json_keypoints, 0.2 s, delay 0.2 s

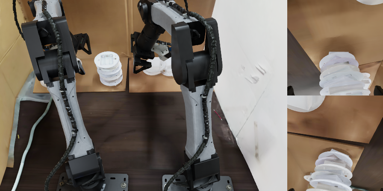R 411 45 117, 9 39 -92, -98 -13 -15, 93. L 409 224 109, 10 -38 -92, 98 -12 15, 92. Camera -251 2 709, 64 1 -76, 2 -100 0
{"right": {"points": [400.2, -2.3, 227.0, 466.7, 51.8, 125.8, 356.1, 37.3, 108.4]}, "left": {"points": [397.0, 268.9, 219.7, 463.8, 217.1, 117.7, 353.7, 230.2, 100.6]}}

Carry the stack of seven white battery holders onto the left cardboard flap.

{"right": {"points": [367.8, -21.6, 289.5, 451.2, 26.5, 198.2, 349.5, -4.5, 159.2]}, "left": {"points": [358.5, 267.1, 289.0, 435.7, 220.7, 191.6, 333.2, 255.6, 159.3]}}
